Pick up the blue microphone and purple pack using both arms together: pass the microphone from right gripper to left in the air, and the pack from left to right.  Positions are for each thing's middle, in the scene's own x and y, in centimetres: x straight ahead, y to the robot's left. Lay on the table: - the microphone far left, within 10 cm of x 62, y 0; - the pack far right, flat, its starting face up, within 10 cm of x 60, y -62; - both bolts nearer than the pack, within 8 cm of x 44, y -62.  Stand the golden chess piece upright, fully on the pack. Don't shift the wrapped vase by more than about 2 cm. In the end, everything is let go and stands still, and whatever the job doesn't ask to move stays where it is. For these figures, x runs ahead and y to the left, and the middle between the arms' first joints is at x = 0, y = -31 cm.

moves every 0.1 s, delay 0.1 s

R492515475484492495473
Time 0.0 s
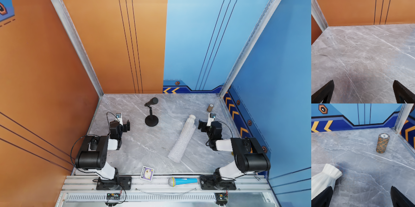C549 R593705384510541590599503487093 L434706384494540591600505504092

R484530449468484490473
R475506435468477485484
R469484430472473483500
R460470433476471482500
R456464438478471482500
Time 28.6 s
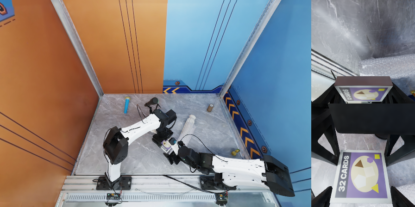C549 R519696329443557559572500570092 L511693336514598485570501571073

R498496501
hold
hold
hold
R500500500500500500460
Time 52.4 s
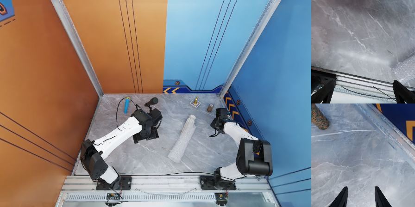C549 R614706369538584539571501430044 L484681336498600508596500526092

R535504420498529498500
R534505421498528498500
R530508426497526499500
R526511428497524499500
R522513434496521499500
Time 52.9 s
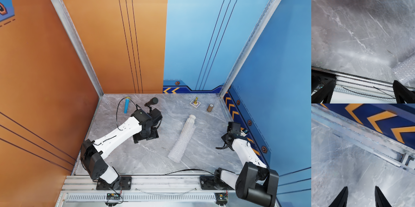C549 R627708340549583525542502409044 L484681336498600508596500526092

R519514438496519499500
R518514440496519499500
R517514441496518500500
R513513447496516500500
R509512454497514501500
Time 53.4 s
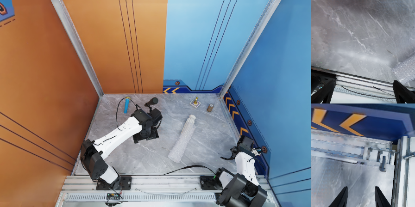C549 R636713316555583508512502401044 L484681336498600508596500526092

R503509473497507501500
R500505487
R499502497
R499501498
R499501498
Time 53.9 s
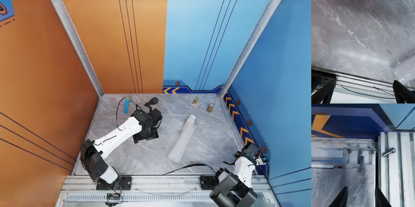C549 R638716307555584501502500400044 L484681336498600508596500526092

R499501498
R499501499
hold
hold
hold
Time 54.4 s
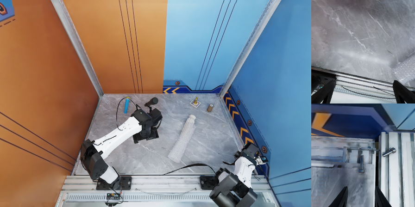C549 R638716307555584501503499400044 L484681336498600508596500526092

R511501503502502498490
R522502507503504497490
R526506506503505497494
R524509506502505498500
R519507507503503497500
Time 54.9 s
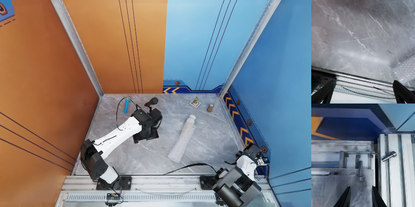C549 R641719307554584498499498400035 L484681336498600508596500526092

R514505507503501496500
R510506506503500496500
R506509504502500497500
R503511502501500499500
R501512500500500500500
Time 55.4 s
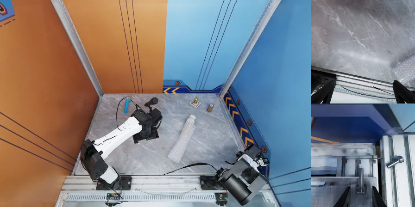C549 R644723308555584498497499400035 L484681336498600508596500526092

R501508501
R502504501
R501502501
R500502500
R499502500
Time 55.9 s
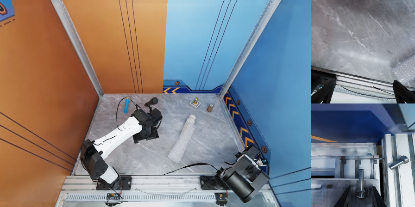C549 R645725308555583498498500400035 L484681336498600508596500526092

R499502500
R499502500
R499502499
R498502498
R498502498
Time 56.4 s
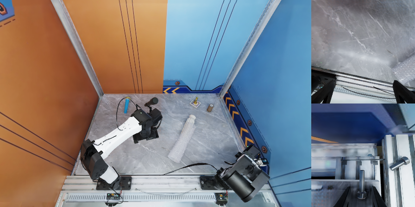C549 R645725308556583499498500400035 L484681336498600508596500526092

R498502499
R498502499499500502466
R498502499499501502466
R497502498499501502485
R497502498499500502489
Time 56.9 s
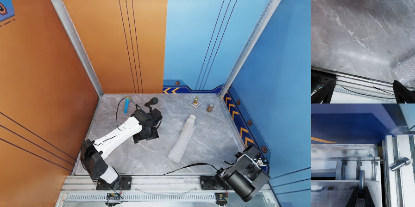C549 R645725308556583499498500400012 L484681336498600508596500526092

R497502497499501502489
R497502497499500502489
R484493489495501507490
R472483481491503511490
R476457504497495504490
R487434532504487495490
R487442562507474491490
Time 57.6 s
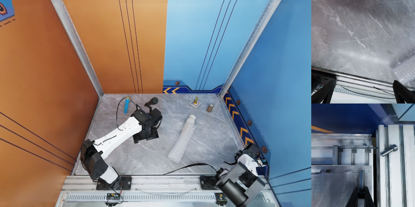C549 R639719308550587497501496400012 L484681336498600508596500526092

R479462576507466493490
R468487579503461496490
R467493582503459497490
R469488590507457496490
R470482597511455495490
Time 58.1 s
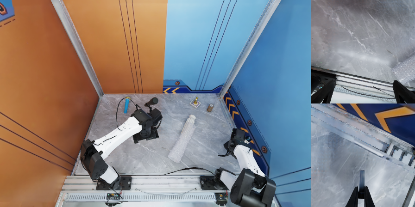C549 R626713333544588519548495413012 L484681336498600508596500526092

R468481600513454496490
R465482600512453497490
R463484599512453498490
R461483598512452499490
R463481599514455499490
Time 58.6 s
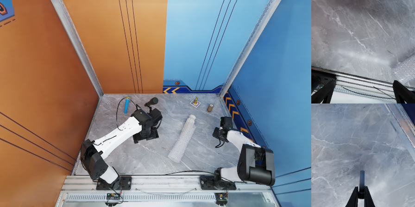C549 R612715362524589538587497452012 L484681336498600508596500526092

R465480601515458498490
R470486591515466498490
R474492578515474498490
R480500555513483499490
R485503540511489499490
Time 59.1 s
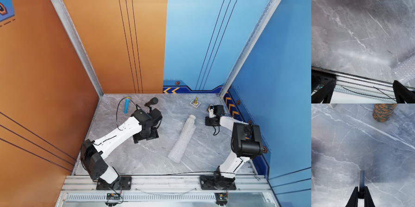C549 R602719390504588547600500490012 L484681336498600508596500526092

R489502532511493499490
R491500530511495499490
R493497527511496499490
R494500520508496500490
R495499515506497500490
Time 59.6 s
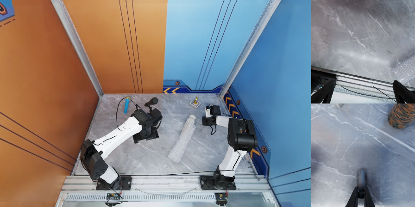C549 R599724395502587550600500495012 L484681336498600508596500526092

R495499512505497500490
R495498511504497500490
R495498510504497500490
R495498509504497500490
R495498509504497500490
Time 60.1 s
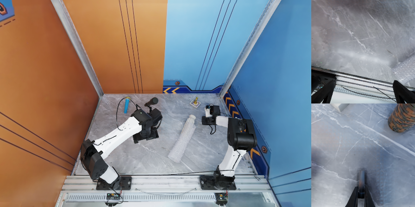C549 R599725396502586552600500496012 L484681336498600508596500526092

R496498508503497500490
R496498506502498500490
R497498504
R498498502
R500498502
